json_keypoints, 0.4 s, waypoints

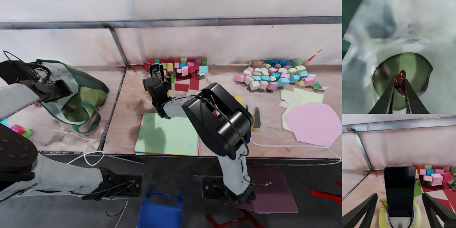R 499 87 134, 98 13 -17, 13 -99 -2, 92. L 389 532 156, 62 43 -65, 54 -84 -4, 21. Camera 56 -1 556, 47 2 -88, 2 -100 -1
{"right": {"points": [381.9, 71.5, 154.9, 491.8, 142.4, 135.2, 506.3, 31.8, 133.2]}, "left": {"points": [314.9, 479.8, 234.7, 400.3, 514.6, 155.3, 378.3, 548.6, 157.0]}}

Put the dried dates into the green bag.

{"right": {"points": [382.0, 71.1, 137.3, 490.4, 142.7, 111.6, 505.9, 31.6, 112.6]}, "left": {"points": [313.7, 481.9, 237.6, 397.2, 522.5, 159.3, 376.5, 553.5, 162.3]}}
